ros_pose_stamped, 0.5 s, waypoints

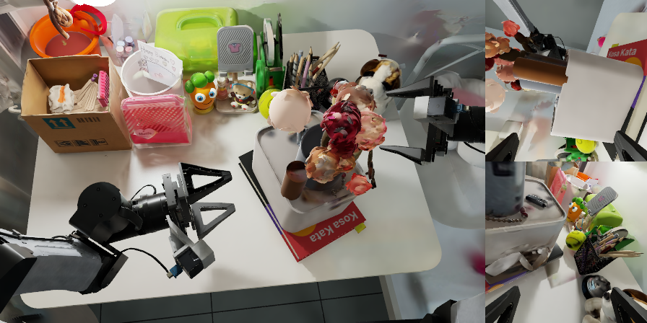R 360 -274 161, 32 86 -39, 92 -18 34, 93. L 240 17 153, 23 -97 -1, -22 -4 -97, 94. Camera 42 4 728, 40 -3 -91, -4 -100 1
right_pose: {position: {x: 0.3603, y: -0.2739, z: 0.1605}, orientation: {x: -0.583, y: -0.597, z: -0.503, w: 0.226}}
right_gripper: {position: 0.0935}
left_pose: {position: {x: 0.2395, y: 0.0168, z: 0.1530}, orientation: {x: -0.164, y: 0.693, z: -0.702, w: 0.003}}
left_gripper: {position: 0.0941}

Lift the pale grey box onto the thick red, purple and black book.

finished: true
